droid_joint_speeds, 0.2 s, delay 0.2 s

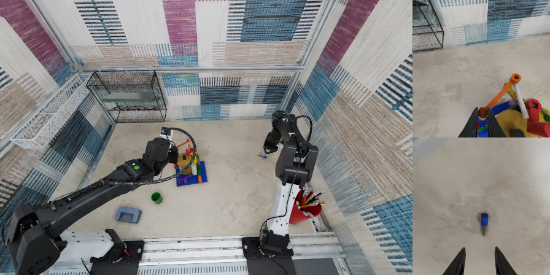R joints -14 129 113 -72 0 104, 435 -411 70, 2 -1 -100, -88 47 -3, 33. L joints -41 80 60 -13 -24 -16, 364 83 222, 84 -19 -52, -21 -98 1, 10. Camera -45 -60 794, 62 -1 -78, -3 -100 -1

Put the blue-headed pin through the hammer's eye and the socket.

[0.00, -0.01, -0.03, 0.03, 0.00, 0.00, 0.63, 0.00, 0.00, 0.00, 0.00, 0.00, 0.00, 1.00]
